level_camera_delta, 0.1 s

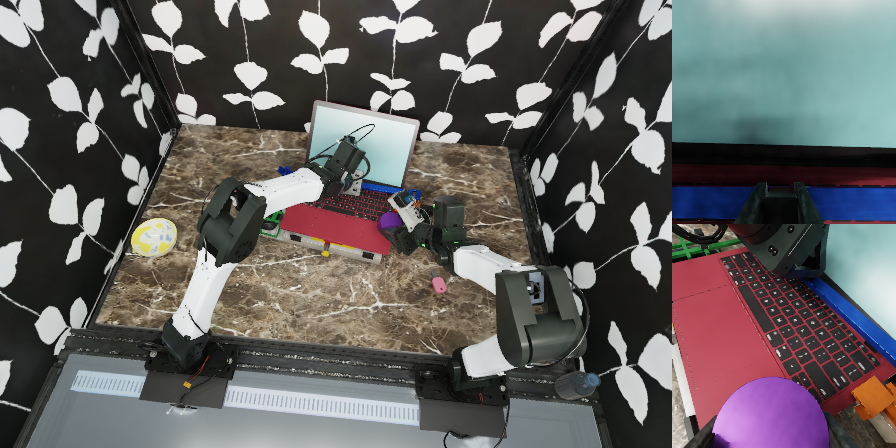R 153 800 509, -59 54 60, 71 0 70, 56. L 48 821 677, 23 71 66, 96 -8 -26, 16. Camera 909, 1 84 54, 100 -2 0

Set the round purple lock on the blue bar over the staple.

R500500500500500500459 L502507500501500506484
